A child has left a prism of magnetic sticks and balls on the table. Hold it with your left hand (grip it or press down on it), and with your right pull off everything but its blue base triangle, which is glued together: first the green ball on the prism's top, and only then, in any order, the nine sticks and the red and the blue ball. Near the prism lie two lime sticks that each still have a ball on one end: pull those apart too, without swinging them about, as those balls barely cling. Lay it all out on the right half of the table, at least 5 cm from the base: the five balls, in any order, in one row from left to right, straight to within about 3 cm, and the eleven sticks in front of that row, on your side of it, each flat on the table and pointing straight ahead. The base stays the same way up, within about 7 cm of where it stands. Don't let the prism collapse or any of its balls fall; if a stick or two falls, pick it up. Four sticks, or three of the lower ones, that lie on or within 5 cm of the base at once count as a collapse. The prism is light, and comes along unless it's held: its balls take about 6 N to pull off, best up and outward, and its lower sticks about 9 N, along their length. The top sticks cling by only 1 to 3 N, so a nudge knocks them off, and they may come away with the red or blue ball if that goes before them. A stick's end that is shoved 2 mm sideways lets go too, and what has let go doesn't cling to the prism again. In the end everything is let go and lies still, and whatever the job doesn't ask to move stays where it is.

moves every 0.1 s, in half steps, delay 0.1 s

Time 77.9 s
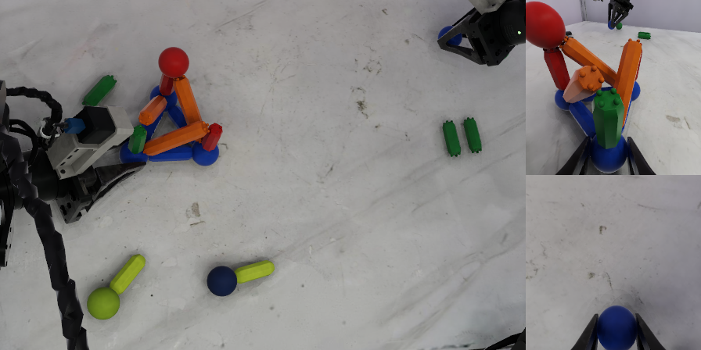C563 R618676384467589531567499574033 L513678327586525545546498411033

R498528486 L493502507
R498522486 L493502507
R498518486 L493502507
R498518486 L493502507
R498516484494500501490 L493502507
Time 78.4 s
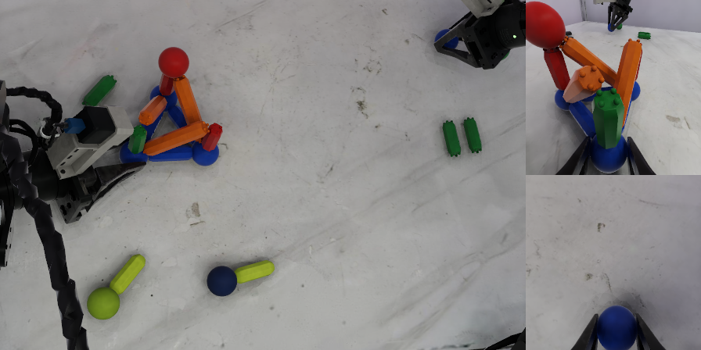C563 R618678385467589531567499574033 L513678327586525545547498411033

R498516484494500501490 L493502507
R498514486494500501490 L493502507
R499508492 L493502507
R498504496 L493502507
R498502496 L493502507
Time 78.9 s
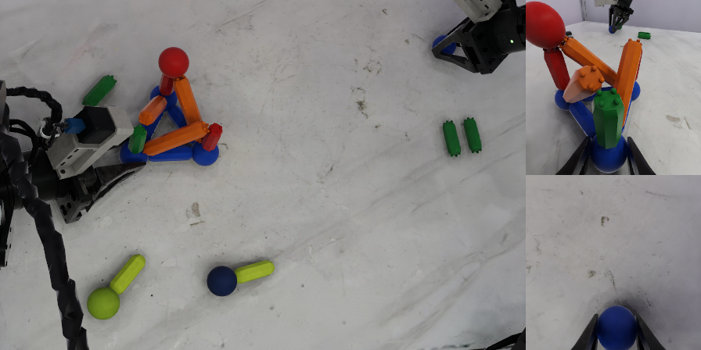C563 R618679383467590530567500574033 L513678327586525545547498411033

R498502496 L493502507
R500502496 L493502507
R500502496 L493502507
R500502496 L493502507
R500502496 L493502507
L493502507
R500502496 L493502507
L493502507
L493502507
L493502507
L493502507
L493502507
L493502507
L493502507
L493502507
R500500498 L493502507
R500498500 L493502507
R500498500500500500519 L493502507
R500500500500500500519 L493502507
R500498500500500500517 L493502507
R501492510 L493502507
R502488516 L493502507
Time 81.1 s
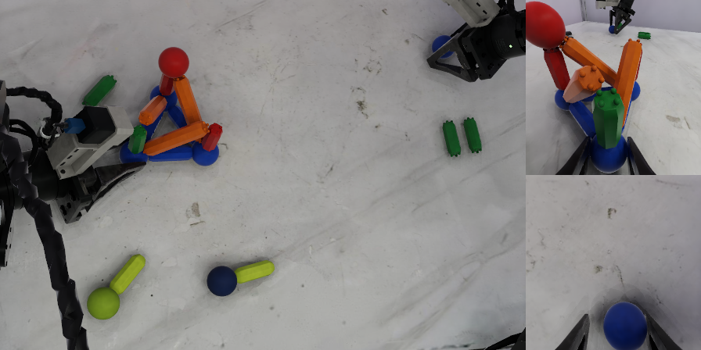C563 R618681381466590527567503574050 L513678327586525545547498411033

R502488516506500501500 L493502507
R502478516 L493502507
R500466516 L493502507
R501442512 L493502507
R499424506 L493502507
R483418494 L493502507
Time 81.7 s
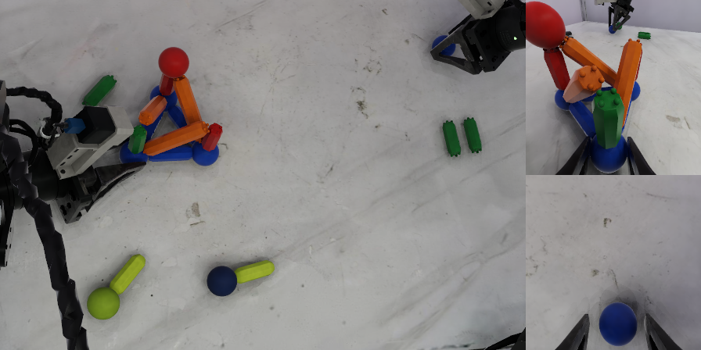C563 R618677383466590528567502574050 L513678327586525545547498411033

R467418484 L493502507
R443430470506500505500 L493502507
R421436465510498505500 L493502507
R414450462511498507500 L493502507
R413458466513500507500 L493502507
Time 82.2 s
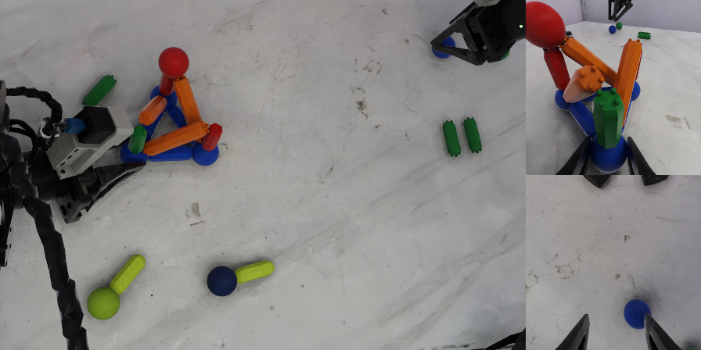C563 R610668379465590527566504575050 L513678327586525545547498411033

R416460475515502510500 L493502507
R416456477517502510500 L493502507
R416454481519502510500 L493502507
R414452481519502510500 L493502507
R415452483519504510500 L493502507
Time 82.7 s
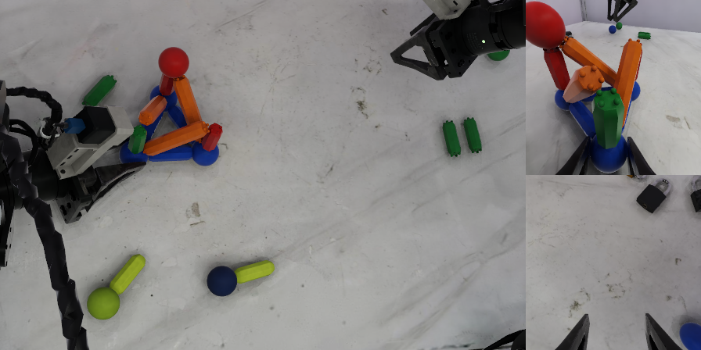C563 R594666370460587528564505576050 L513678327586525545547498411033

R417454483519504510500 L493502507
R420456481519506510500 L493502507
R420456481519506510500 L493502507
R419454483521506510505 L493502507
R417452483521506510505 L493502507
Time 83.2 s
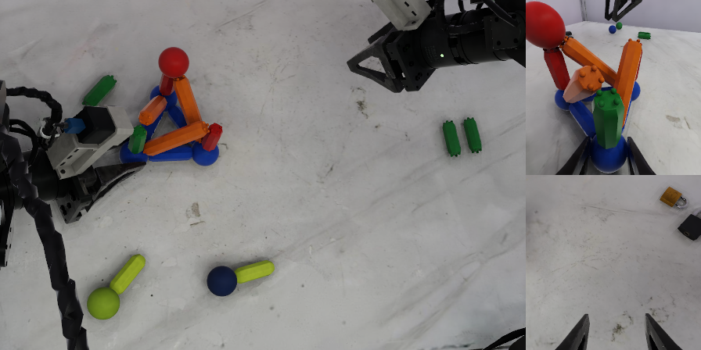C563 R577663362455584530563505578051 L513678327586525545547498411033

R419450485521506512500 L493502507
R417450485521506512500 L493502507
R417450485521508512500 L493502507
R417450483521508514500 L493502507
R417448483521508514500 L493502507
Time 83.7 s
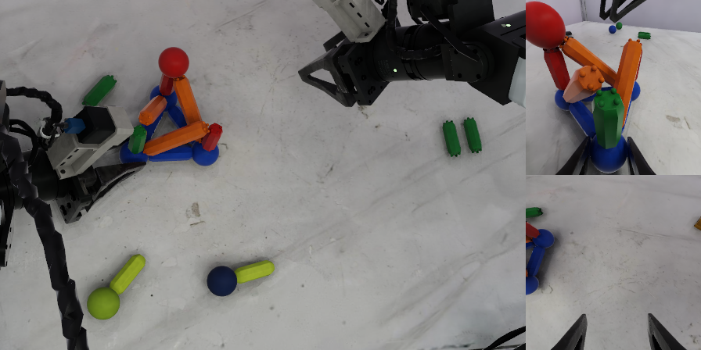C563 R560660355452581533561504579054 L513678327586525545547498411033

R419446485522508517500 L493502507
R417444485522508517500 L493502507
R415444485522508517500 L493502507
R415442485522508519500 L493502507
R415442487520508518500 L493502507
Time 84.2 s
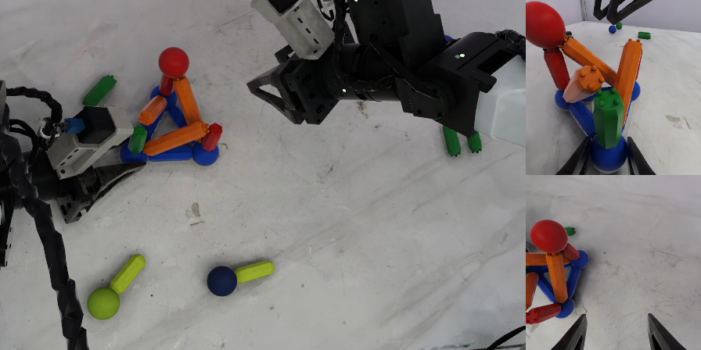C563 R544658348449578536560502580054 L513678327586525545547498411033

R437446501518508516500 L493502507
R439448507518508516500 L493502507
R440454512518508516500 L493502507
R437460507516506516500 L493502507
R439462505516506516500 L493502507
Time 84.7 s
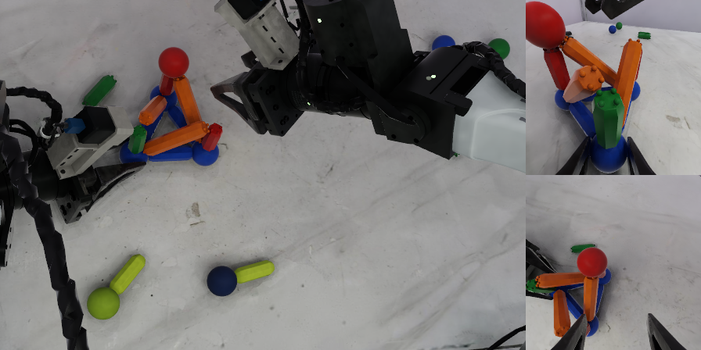C563 R533655343446574540560501580054 L513678327586525545547498411033

R447458510514506516500 L493502507
R460456516514506516500 L493502507
R464460520515506514500 L493502507
R465468522513506513500 L493502507
R461472522513504511500 L493502507
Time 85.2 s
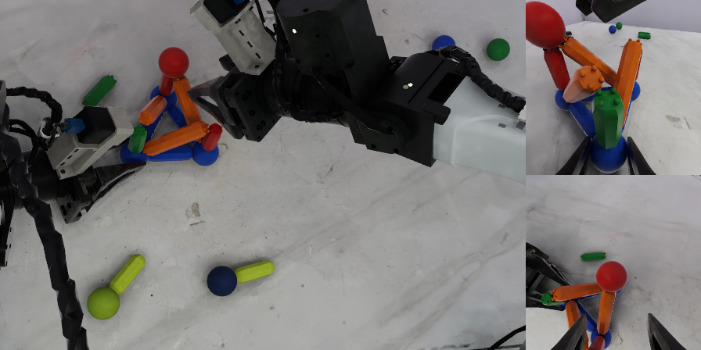C563 R528655342445573541560501580054 L513678327586525545547498411033

R462472520513504511500 L493502507
R462470520513504513500 L493502507
R462468520513504513500 L493502507
R466466518513504513500 L493502507
R472464517513504513500 L493502507
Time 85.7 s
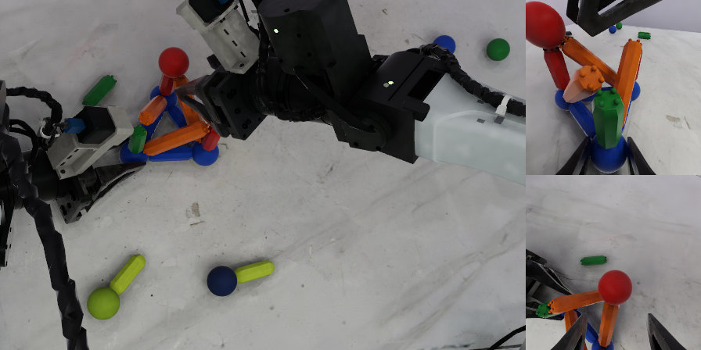C563 R525657343445573541560501580054 L513678327586525545547498411033

R476462516513504513500 L493502507
R476462516513504513500 L493502507
R478462516513504511500 L493502507
R478464516513504511500 L493502507
R481466512511502511500 L493502507
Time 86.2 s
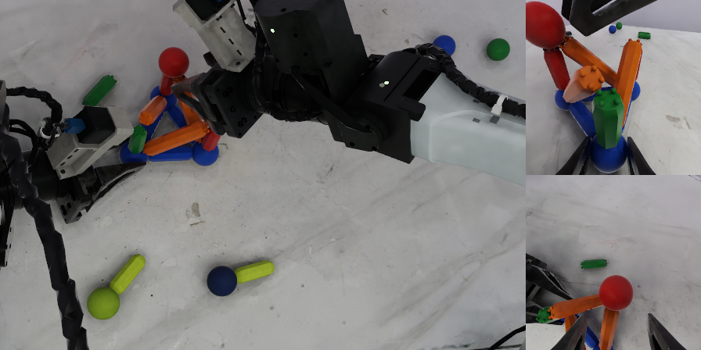C563 R524656343444571542561501579054 L513678327586525545547498411033

R487474511507502509500 L493502507
R493484507506502505500 L493502507
R498490504 L493502507
R500496500 L493502507
L493502507
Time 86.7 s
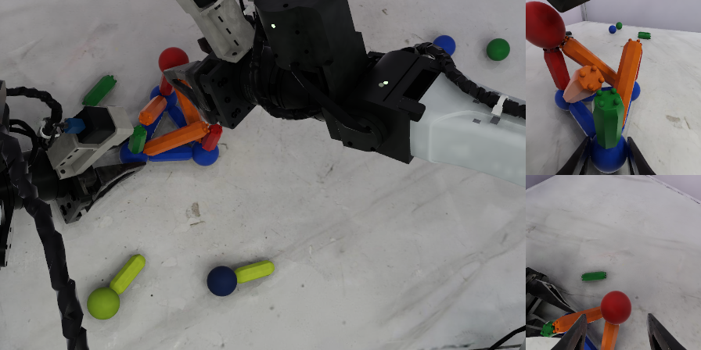C563 R521653345442567546562500579054 L513678327586525545547498411033

L493502507
L493502507
R498508500 L493502507
R494516503500502500500 L493502507
R491522505500504502500 L493502507
R491528507 L493502507
R493532505500504500500 L493502507
R495532506 L493502507
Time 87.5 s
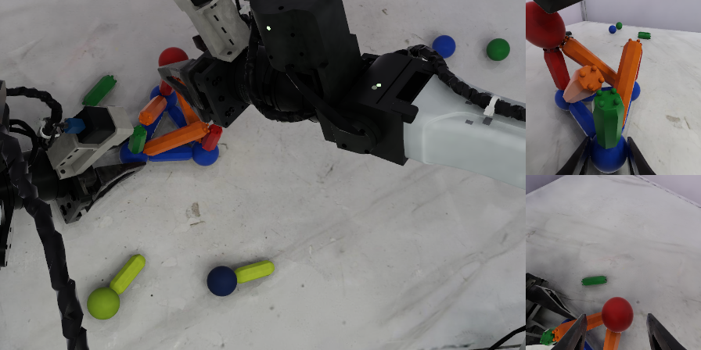C563 R520653346441565548563500578054 L513678327586525545547498411033

R495532508 L493502507
R498532504 L493502507
R498532504 L493502507
R498526504 L493502507
R498522504 L493502507
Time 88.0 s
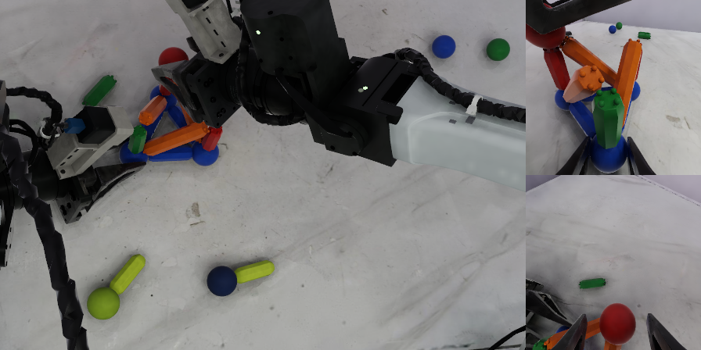C563 R519656347441565549564499577054 L513678327586525545547498411033

R498518504 L493502507
R500514502 L493502507
R500512502 L493502507
R500510502 L493502507
R500512502 L493502507
R500510502 L493502507
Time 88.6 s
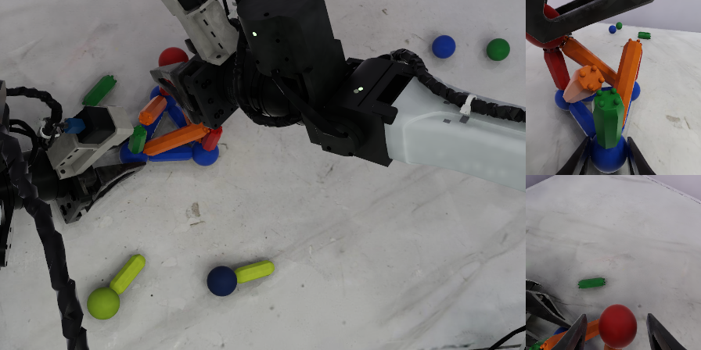C563 R518657347442565548564499577054 L513678327586525545547498411033

R500508502 L493502507
L493502507
L493502507
L493502507
L493502507
R500498502500502500460 L493502507
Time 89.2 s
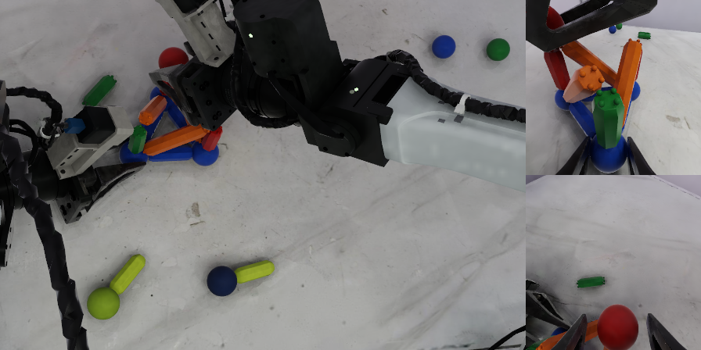C563 R518658347442566548564499577054 L513678327586525545547498411033

R500500500500502500460 L493502507
R500500500500502500464 L493502507
R500500500500500500469 L493502507
R500502500500500500469 L493502507
R500500500500500500469 L493502507
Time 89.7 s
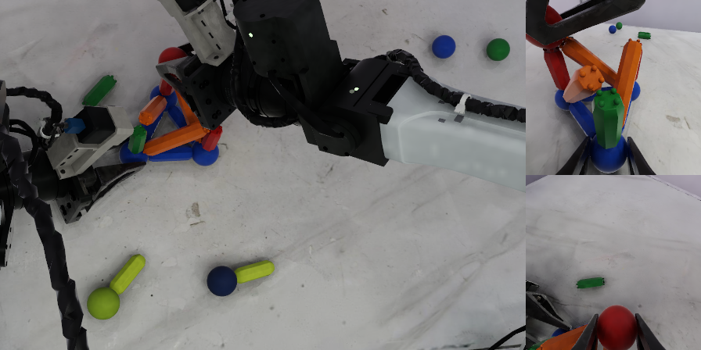C563 R518658347442566549564500577033 L513678327586525545547498411033

R500498502 L493502507
R500496504 L493502507
R499492508 L493502507
R501488512 L493502507
R500484516 L493502507
R500480518 L493502507
R502468520 L493502507
R505458525 L493502507
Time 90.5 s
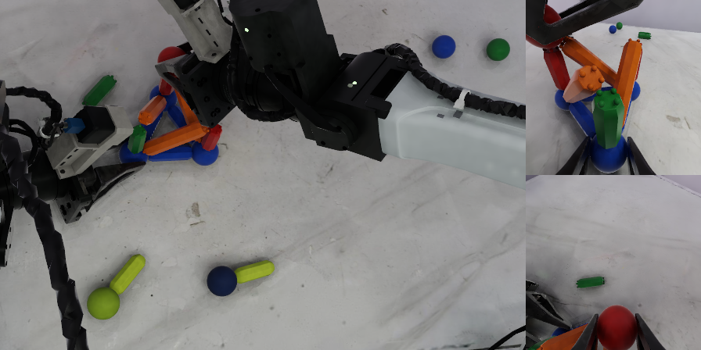C563 R518658348444568547564500577033 L513678327586525545547498412033

R512442536 L493502507
R518426542505500507490 L493502507
R514426540507500507490 L493502507
R506430535511500509490 L493502507
R499434530515500512490 L495502506
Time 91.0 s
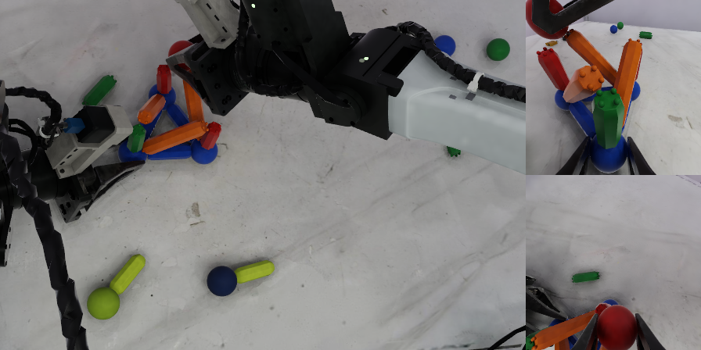C563 R521656350446572544564501577033 L513678328585525546547499412033

R498444522513500511490 L498502504
R503464510507498507490 L498502504
R507470507506498505490 L498502504
R506470505506498505490 L498502504
R504472502506498505490 L498502504
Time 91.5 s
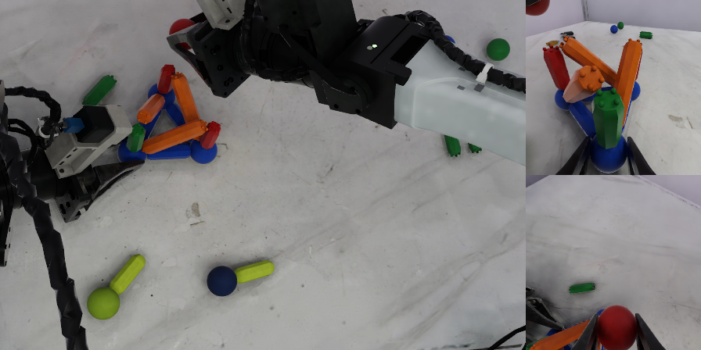C563 R520652353444568547565500576033 L513678328585525546547499412033

R500478498 L498502504
R498492498 L498502504
R500504498 L498502504
R500512496 L498502504
R500512496 L498502504
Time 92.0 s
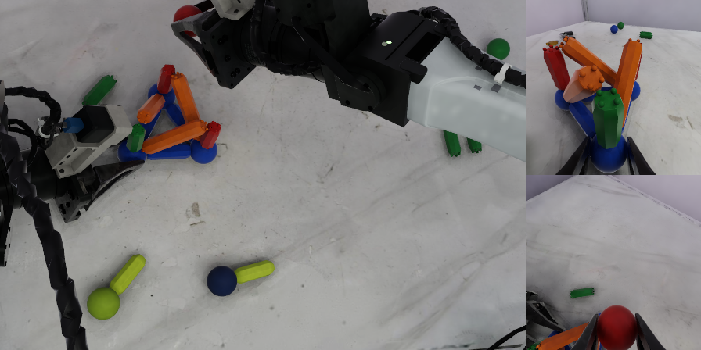C563 R520647354442565549564499577033 L513678328585525546547499412033

R500512496 L498502504
R500512496 L498502504
R502510496 L498502504
R502510498 L498502504
R502510498 L498502504
R500508498 L498502504
R500506500 L498502504
R500506500 L498502504
R500504500 L498502504
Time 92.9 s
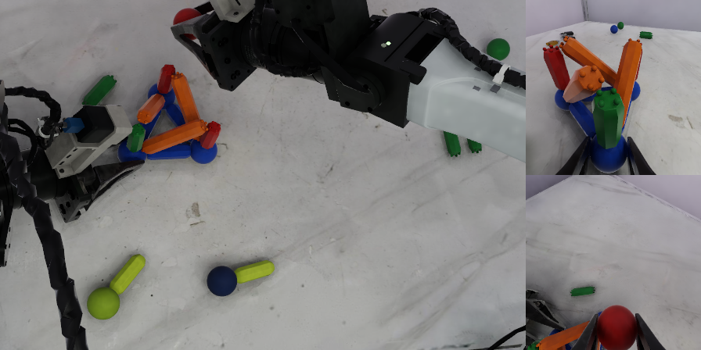C563 R521648354442566549564499577033 L513678328585525546547499412033

R500504500 L498502504
R500504500 L498502504
L498502504
R513502507 L498502504
R529500513 L498502504
R554506522498502498490 L498502504
R573506528498504498490 L498502504
R562494523 L498502504
R560484523502500502490 L498502504
R560484521502498502490 L498502504
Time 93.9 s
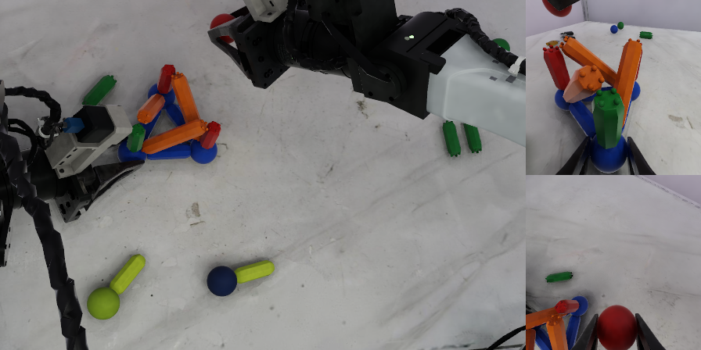C563 R533654359447570548567500574033 L513678328585525546547499412033

R568492521 L498502504
R576498524500500500490 L498502504
R576500524 L498502504
R570498522500498500490 L498502504
R570498520500498500490 L498502504
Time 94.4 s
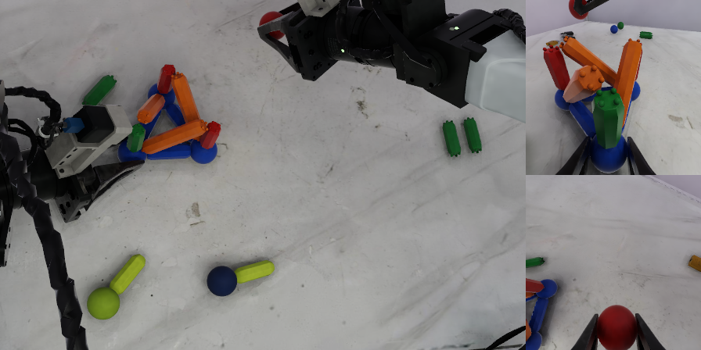C563 R548657364449572548569501572033 L513678328585525546547499412033

R572498522500498500490 L498502504
R572502520500496498490 L498502504
R574506518498496498490 L498502504
R573508516498496498490 L498502504
R573512512494496497490 L498502504
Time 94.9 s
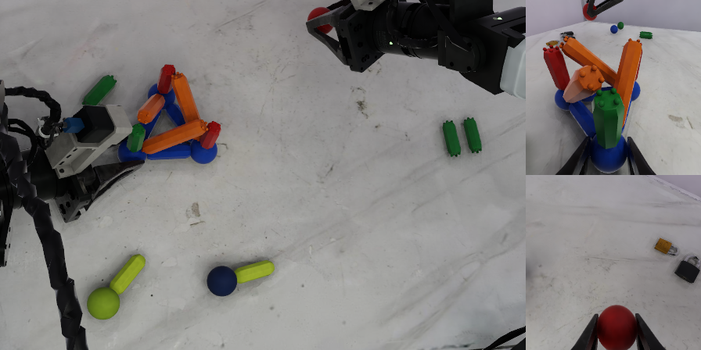C563 R565660371452573549571500570033 L513678328585525546547499412033

R573516510494496495490 L498502504
R573520512492496495490 L498502504
R573524512490496495490 L498502504
R571532512489496495490 L498502504
R571540514489496495490 L498502504
